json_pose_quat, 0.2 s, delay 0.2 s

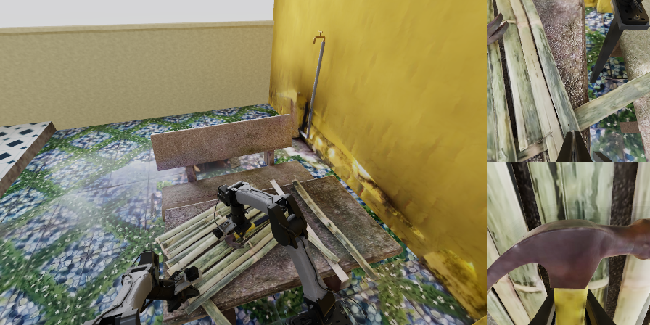R 381 -87 63, -3 -5 -100, 95 30 -4, 26. L 172 127 89, 0 -76 -65, -100 0 1, 3. Camera -226 77 901, 78 -23 -59, -29 -96 0
{"right": {"position": [0.381, -0.087, 0.063], "rotation": [0.002, 0.592, 0.805, -0.027], "gripper": 0.026}, "left": {"position": [0.172, 0.127, 0.089], "rotation": [0.299, 0.645, -0.639, 0.294], "gripper": 0.003}}

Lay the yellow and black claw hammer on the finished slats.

{"right": {"position": [0.386, -0.085, 0.047], "rotation": [0.012, 0.593, 0.805, -0.016], "gripper": 0.055}, "left": {"position": [0.173, 0.127, 0.093], "rotation": [0.299, 0.644, -0.639, 0.296], "gripper": 0.000}}
